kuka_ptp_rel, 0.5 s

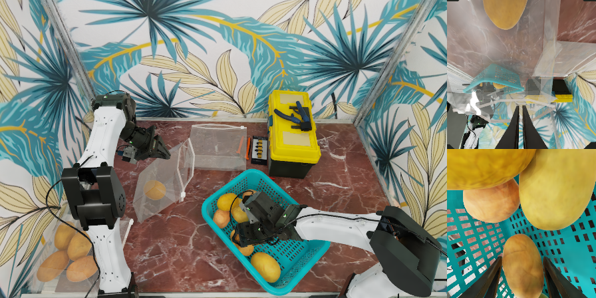R joints 49 90 45 -18 -11 39, 193 -21 41, 11 46 -88, 27 -87 -42, 59. L joints 4 118 118 -91 39 -85, 393 225 207, 1 -63 -78, 100 0 1, 4. Camera -118 68 875, 63 -3 -78, -1 -100 3

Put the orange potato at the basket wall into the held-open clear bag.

R: PTP_REL {A1 -1.69, A2 -11.47, A3 9.55, A4 -21.54, A5 -0.73, A6 -1.54}
R: GRIP(38.3)
L: PTP_REL {A1 0.00, A2 0.00, A3 0.00, A4 0.07, A5 0.02, A6 -0.01}
L: GRIP(0.0)
